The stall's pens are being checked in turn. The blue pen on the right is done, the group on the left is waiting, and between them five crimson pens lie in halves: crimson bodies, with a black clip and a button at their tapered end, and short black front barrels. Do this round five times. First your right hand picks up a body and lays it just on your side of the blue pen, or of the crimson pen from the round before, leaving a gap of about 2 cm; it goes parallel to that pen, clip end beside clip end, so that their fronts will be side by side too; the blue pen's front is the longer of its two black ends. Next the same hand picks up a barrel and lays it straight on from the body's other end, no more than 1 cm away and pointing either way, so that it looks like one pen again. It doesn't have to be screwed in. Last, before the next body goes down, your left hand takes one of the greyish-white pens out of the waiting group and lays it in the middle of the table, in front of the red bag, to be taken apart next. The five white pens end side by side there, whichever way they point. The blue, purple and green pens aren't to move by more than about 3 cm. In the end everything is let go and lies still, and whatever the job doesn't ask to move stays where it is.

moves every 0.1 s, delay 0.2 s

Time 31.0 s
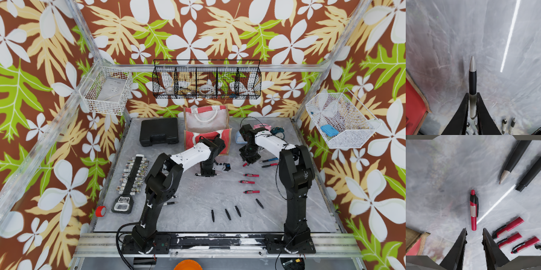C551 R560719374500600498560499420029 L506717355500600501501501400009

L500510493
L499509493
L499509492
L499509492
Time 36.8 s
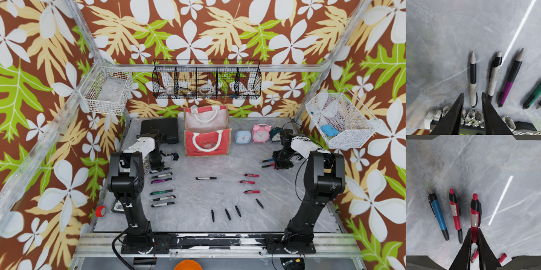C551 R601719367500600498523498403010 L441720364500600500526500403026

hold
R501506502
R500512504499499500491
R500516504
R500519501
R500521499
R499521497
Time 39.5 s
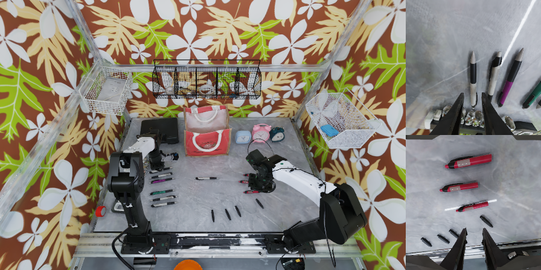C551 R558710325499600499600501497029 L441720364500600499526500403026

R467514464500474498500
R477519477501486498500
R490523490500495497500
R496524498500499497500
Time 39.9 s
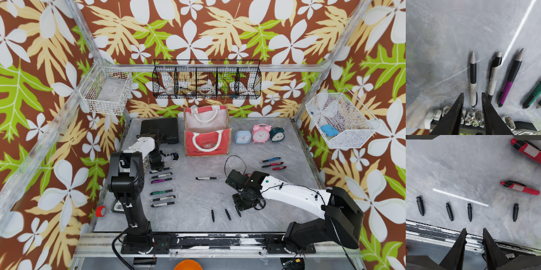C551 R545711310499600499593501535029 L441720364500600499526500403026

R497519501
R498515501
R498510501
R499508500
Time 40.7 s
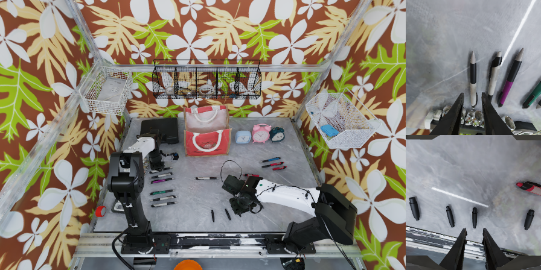C551 R543717310499600499593501536029 L441720364500600499526500403026

R501503499
hold
hold
hold
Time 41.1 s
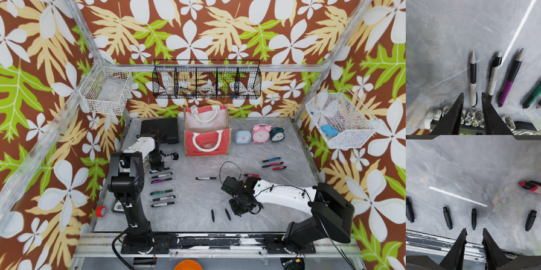C551 R544718310501600499593499536029 L441720364500600499526500403026

hold
R499506501
R497512502500501500500
R498515502
R499514501
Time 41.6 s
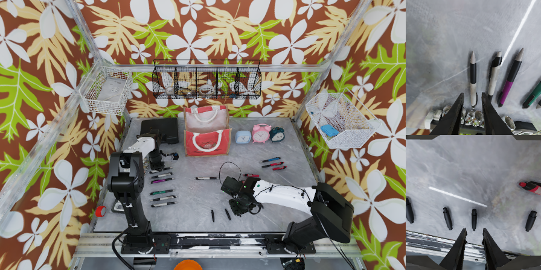C551 R544720310502600499593499536029 L441720364500600499526500403026

R499509501
R498507502
R498506502
R498506502
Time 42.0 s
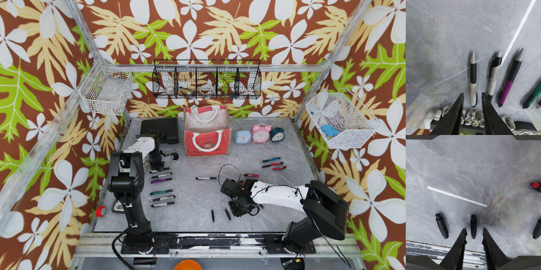C551 R544724309502600498593498536029 L441720364500600499526500403026

R499506501
R500505501
R501505500500500500476
R501506500500500500476
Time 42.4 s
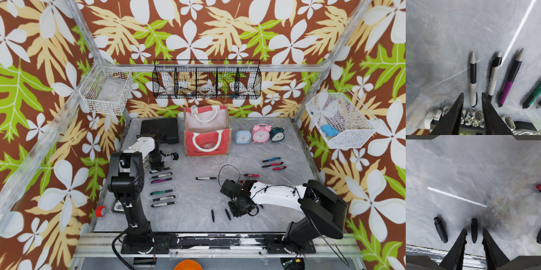C551 R544725310502600499593499536029 L441720364500600499526500403026

R502499499500500499489
R503493499
R504480500499501499500
R504468501500502500500
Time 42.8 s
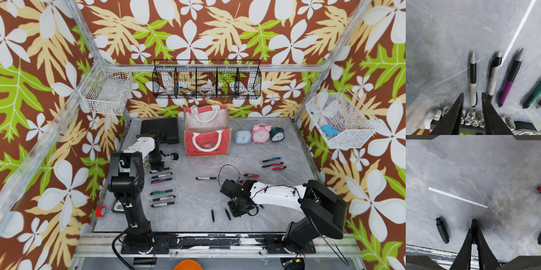C551 R543725310501600499593499536009 L441720364500600499526500403026

R510463510500511500500
R517464518501520501500
R533477531500536500500
R545487539499547499500
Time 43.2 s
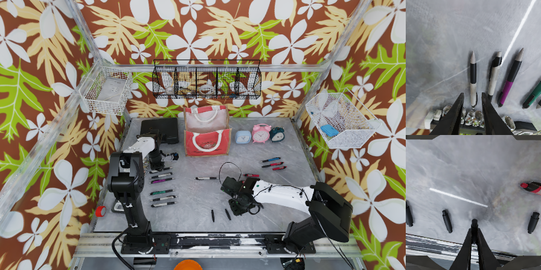C551 R544717312500600500596500529009 L441720364500600499526500403026

R551491546499556499500
R551491550500560500500
R550492553500562501500
R549494553500563501500
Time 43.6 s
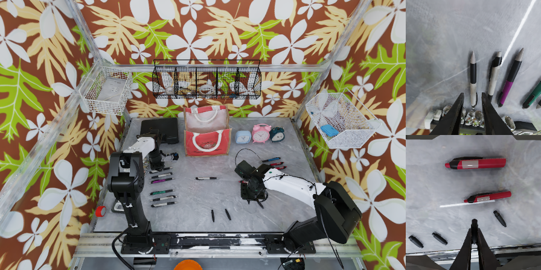C551 R560715327502600499597498474009 L441720364500600499526500403026

R550496552500563501500
R549497552500562501500
R544499548500553501500
R540501544500544501500
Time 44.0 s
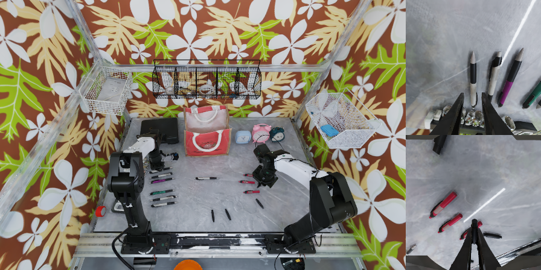C551 R577715346501600498560498420009 L441720364500600499526500403026

R529500530500529502500
R520499521500518502500
R510497510500509502500
R503496506500504502500
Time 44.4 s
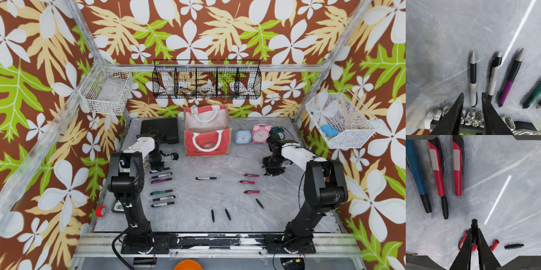C551 R588717358501600498527498404009 L441720364500600499526500403026

R500496502
R500496502
R500496502
R500496502
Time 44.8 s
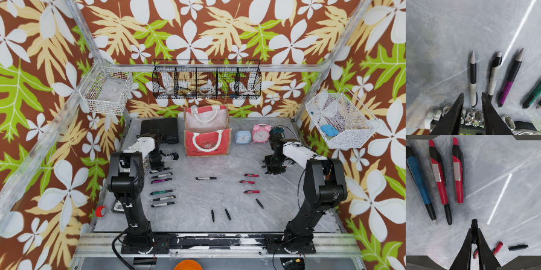C551 R589717359501600499524498403009 L441720364500600499526500403026

R500496501
R501498499
hold
hold
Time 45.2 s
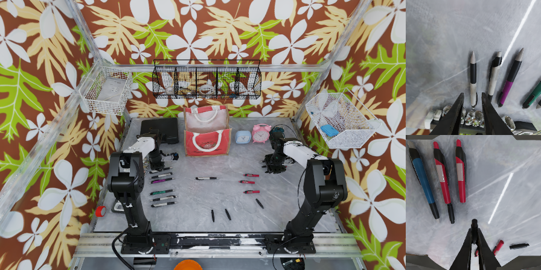C551 R589716360500600499524499403009 L441720364500600499526500403026

hold
hold
hold
hold
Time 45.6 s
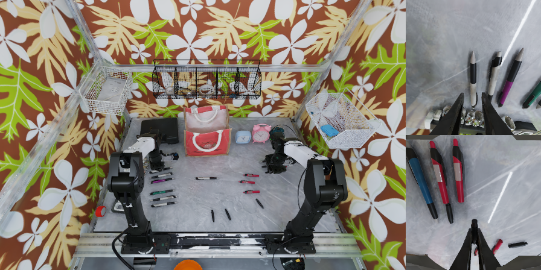C551 R589716359499600498523498403009 L441720364500600499526500403026

R501507514500501500500
R502515526
R501519524
R501518513
R500511505
R500508504
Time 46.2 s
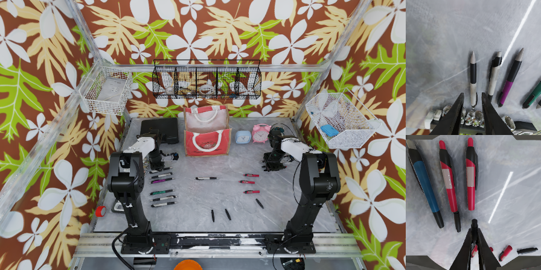C551 R589722365499600496523496403009 L441720364500600499526500403026

R500508502
R500508499
R500507498
R500506498
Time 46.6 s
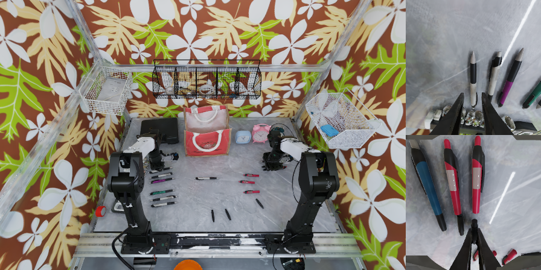C551 R589722366499600498523498403009 L441720364500600499526500403026

R500505498 L499505501
R500505498 L499510502
R505505499 L499514501
R509503501 L499517500
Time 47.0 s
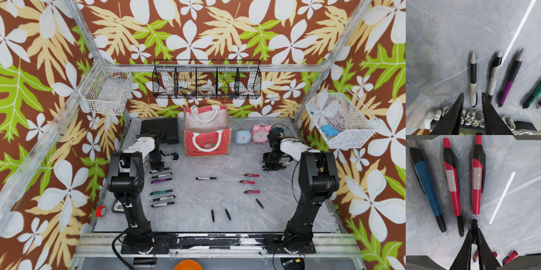C551 R589723366499600498523498403009 L441720364500600500526500403026

R509502502 L499519497
R506501501 L499519495
R501500501500499500516 L499518495
R500500501500498500516 L499517496
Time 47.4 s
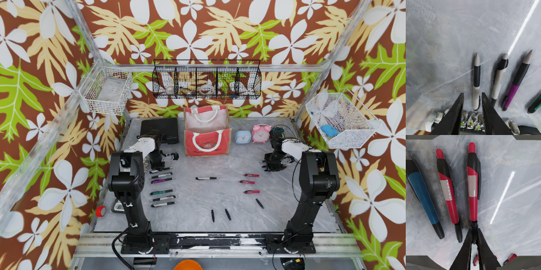C551 R592724366499600498520498402009 L441722365500600501526501403026

R500494501500498500512 L500517495
R500487501 L500518494
R499473501 L500516494498500500479
R498460500501500500500 L500514494498500500479
